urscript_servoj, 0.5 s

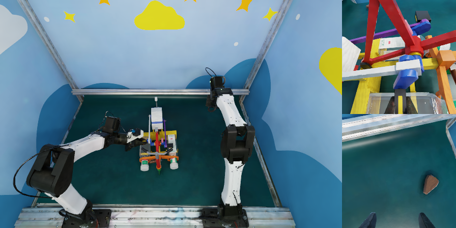R joints 3 125 119 -52 12 14, 548 -328 154, 51 -21 -84, -29 -96 6, 51. L joints -16 97 54 -9 54 56, 327 76 108, 13 -86 -49, -99 -8 -13, 11. Camera -99 -61 871, 63 -1 -78, -1 -100 0
servoj([0.0492, 2.1760, 2.0741, -0.9121, 0.2123, 0.2379]) # right
rq_move(112) # right
servoj([-0.2718, 1.6992, 0.9363, -0.1648, 0.9374, 0.9697]) # left
rq_move(223) # left

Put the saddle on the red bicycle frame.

servoj([0.0134, 2.2031, 1.8480, -0.5742, 0.4172, 0.4778]) # right
rq_move(110) # right
rq_move(254) # left
